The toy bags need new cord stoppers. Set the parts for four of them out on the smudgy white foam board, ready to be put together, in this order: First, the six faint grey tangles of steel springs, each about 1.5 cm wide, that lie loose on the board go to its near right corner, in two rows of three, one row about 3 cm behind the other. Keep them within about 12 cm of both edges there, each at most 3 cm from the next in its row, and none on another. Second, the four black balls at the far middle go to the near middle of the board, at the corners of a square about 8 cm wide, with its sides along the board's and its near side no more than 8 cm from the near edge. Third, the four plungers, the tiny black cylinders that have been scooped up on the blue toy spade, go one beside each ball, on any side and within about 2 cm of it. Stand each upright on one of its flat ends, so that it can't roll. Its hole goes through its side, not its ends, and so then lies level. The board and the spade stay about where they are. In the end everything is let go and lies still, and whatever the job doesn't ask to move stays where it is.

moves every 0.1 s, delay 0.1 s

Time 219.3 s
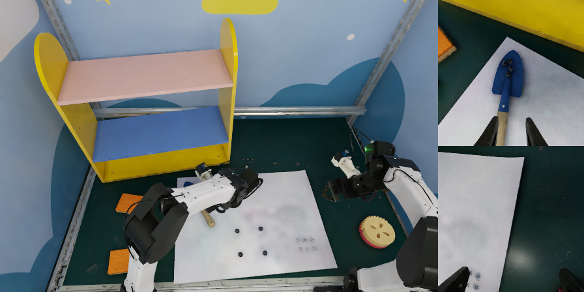C550 R602692360474593527594518528091 L491700362454576546576507565031

L466500526510487503500
L477507520506495503500
L486513515504498504500
L492514510503500504500
L494511509502501504500
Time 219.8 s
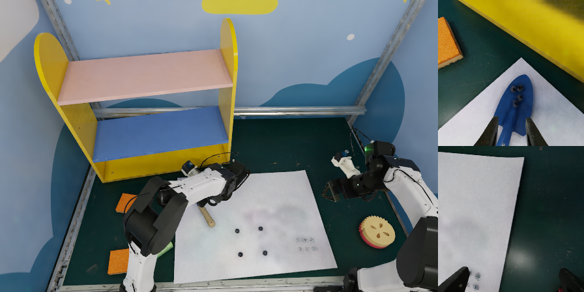C550 R602692360474593527594518528091 L482703368447572545565500576031

L493504507502501504500
L493499507502500504500
L492497505502500504500
L491497504501500505500
L491496504501500505500
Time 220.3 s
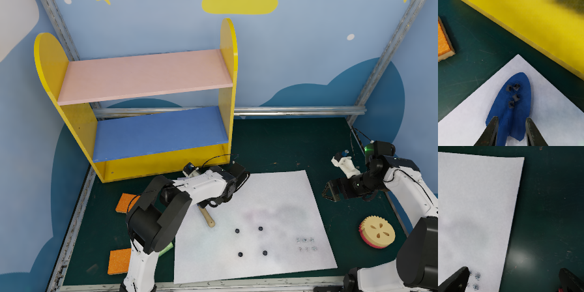C550 R602692360474593527594518528091 L483706369448572546565499576031

L491496503501500505500
L491496503501500505500
L490496503501500505500
L490496503501500505500
L490496503501500505500
L491495503501500505500
L491495503501500505500
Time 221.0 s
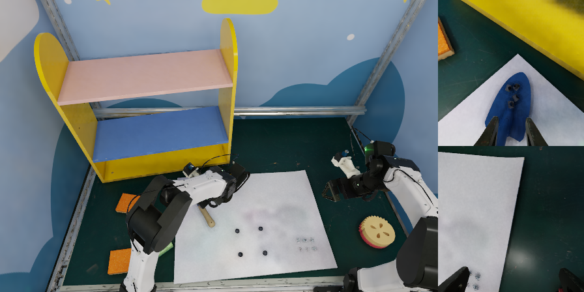C550 R602692360474593527594518528091 L483706369448572546565498576031

L490495503500500505500
L490495503500500505500
L491495503501500505500
L491495503501500505500
L491495503501500505500
L491495503501500505500
L491495503501500505500
L491495503501500505500
L492496502500500504500
L494497501500500503500
L496498500
L497499499
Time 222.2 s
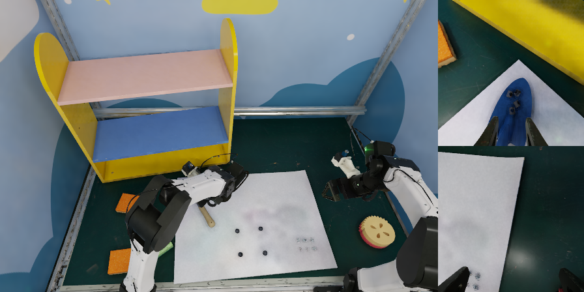C550 R602692360474593527594518528091 L481705370446570547565499576031

L498499499
L498499499
L498499499
L498499499
L498499499
L498499499
L498499499
L498499499
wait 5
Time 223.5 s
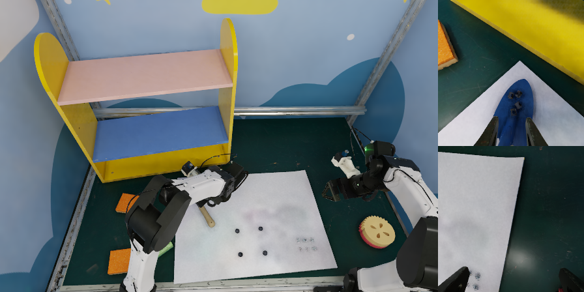C550 R602692360474593527594518528091 L480705370445570547565501576031

hold
L500502501500500500495
L501506502500500500495
L501508502500500500492
L501511503500499500492
L501512504500499500492
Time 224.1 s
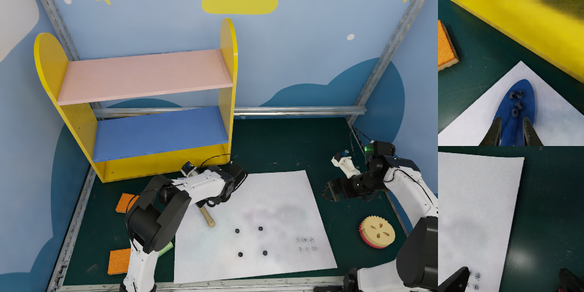C550 R602692360474593527594518528091 L480706370445570546565501576023

L502513504501499499494
L502512505
L503511505
L503511505
L503511505
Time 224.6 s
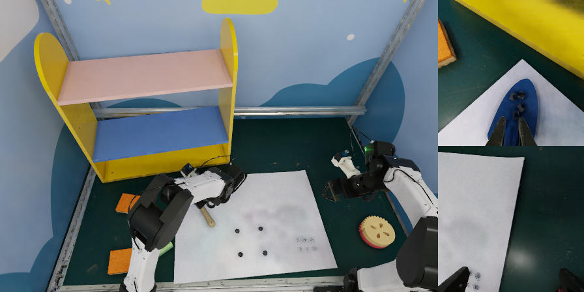C550 R602692360474593527594518528091 L480709370445570546565502576015

L503510504
L503510504
L503510504
L502510504
L502509503
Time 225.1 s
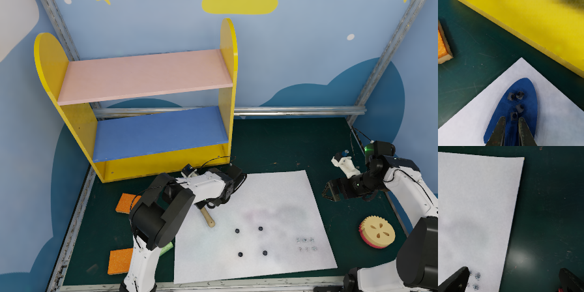C550 R602692360474593527594518528091 L480710371445570546565501576015

L502507503
L503506503
L503506503
L502506503
L502506503
L502505503
L502505502
L502506502
L503505502
L503505502
L503505503
L503505503
L502503502
L501501501
L501498501
L501496500
L502495502
L504495503
L504495504
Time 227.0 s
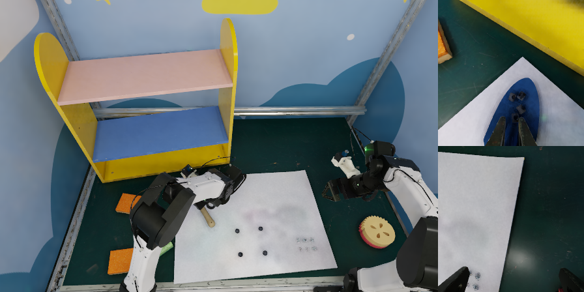C550 R602692360474593527594518528091 L479711371444570545565502576015

L504495504
L505495505
L505495505
L505495505
L505495505
L505495505
L505495505
L505495505
L504497504
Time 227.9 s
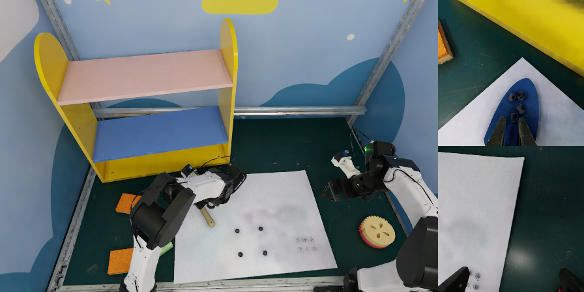C550 R602692360474593527594518528091 L480710371444570545565502576015

L502498502
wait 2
L501502500
L501504500
L501506500
L501507501
L501509501
L501510500
L501510500
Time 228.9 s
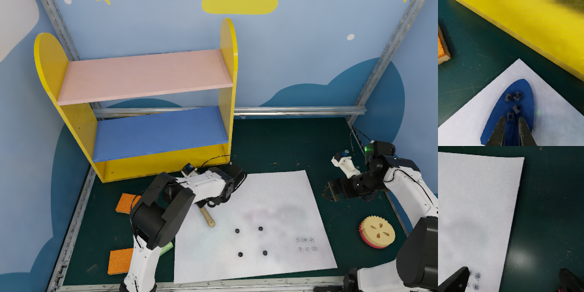C550 R602692360474593527594518528091 L480710372445570546565500576015

L500510500
L500510499
L500510499
L499510499
L499510499
L499510499
L499510498
L499510498
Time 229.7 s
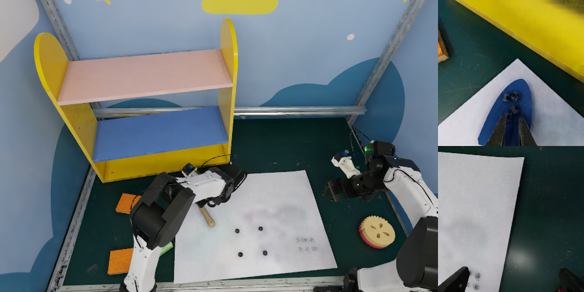C550 R602692360474593527594518528091 L481710372446570547565499576015

L499509498
L499507498
L499507498
L499507498
L499507498
L499507498
L498506498
L499504498
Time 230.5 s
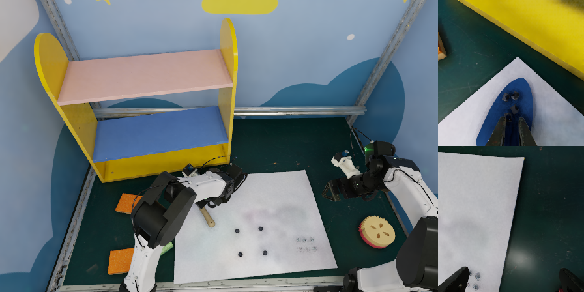C550 R602692360474593527594518528091 L480712372445570546565500576015

hold
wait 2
L499501500
L498501500
L497501500
L497501501
